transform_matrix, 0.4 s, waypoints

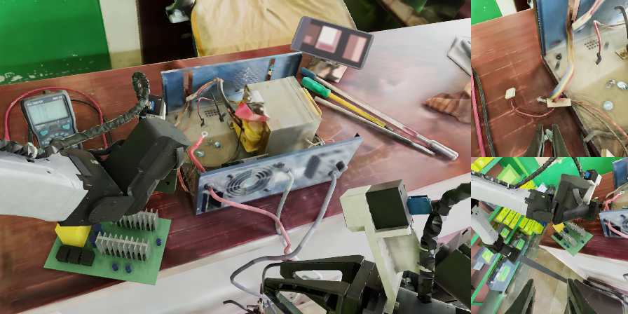R 6 -109 238, 64 68 -36, 47 -71 -53, 34. L 319 -23 40, 75 -27 -60, -35 -94 -1, 11. Camera -81 3 573, 55 -25 -80, -26 -96 12
right matrix: 0.612 0.465 0.640 0.006 -0.170 -0.712 0.681 -0.109 0.772 -0.526 -0.357 0.238; gripper: 0.034
left matrix: 0.564 -0.349 0.749 0.319 -0.219 -0.937 -0.271 -0.023 0.796 -0.012 -0.605 0.040; gripper: 0.011

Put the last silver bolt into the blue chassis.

right matrix: 0.611 0.464 0.641 0.006 -0.172 -0.712 0.680 -0.109 0.772 -0.526 -0.356 0.238; gripper: 0.035
left matrix: 0.498 -0.740 0.451 0.331 -0.486 -0.669 -0.562 -0.066 0.718 0.061 -0.693 0.068; gripper: 0.007
